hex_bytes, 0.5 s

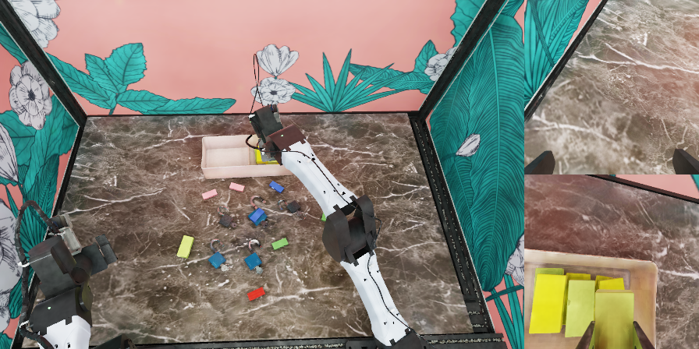R 58 836 570, 13 81 57, 97 -21 8, 28. L -416 782 244, -33 67 67, 90 0 44, 91. Camera 920, 0 87 49, 100 0 0

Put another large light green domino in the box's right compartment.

79D8068937D47D880AD41800800800800800800000
